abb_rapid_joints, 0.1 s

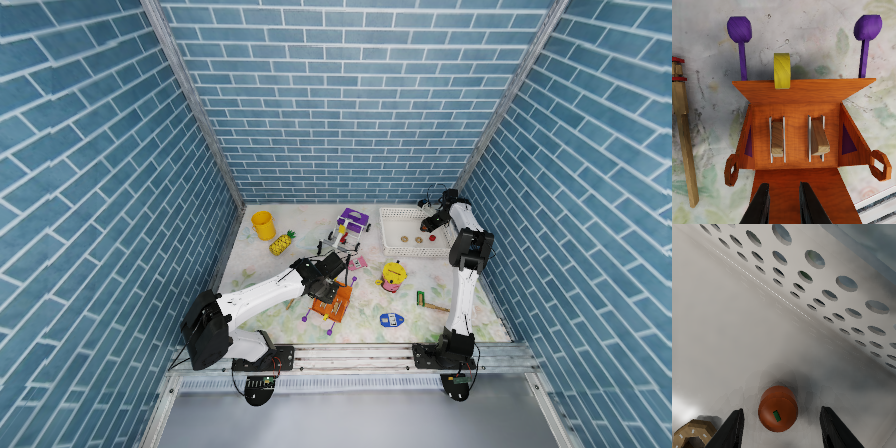R joints -13 146 132 -59 -15 -45, 559 -388 39, 34 19 -92, 55 -84 2, 55. L joints -52 77 57 -54 -5 -24, 185 101 112, 24 -15 -96, -45 -89 2, 22. Camera -138 74 864, 65 -1 -76, -1 -100 1
T_ROB_R: MoveAbsJ [-13.3,145.8,132.5,-59.2,-15.1,-44.6], vmax, fine, tool0;
T_ROB_R: g_MoveTo 54.7;
T_ROB_L: MoveAbsJ [-51.5,77.3,56.8,-53.8,-5.4,-23.7], vmax, fine, tool0;
T_ROB_L: g_MoveTo 22.0;

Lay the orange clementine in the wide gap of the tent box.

T_ROB_R: MoveAbsJ [-13.0,147.5,133.1,-59.3,-15.2,-44.1], vmax, fine, tool0;
T_ROB_R: g_MoveTo 55.8;
T_ROB_L: MoveAbsJ [-51.7,76.7,58.4,-55.8,-7.3,-24.1], vmax, fine, tool0;
T_ROB_L: g_MoveTo 20.7;
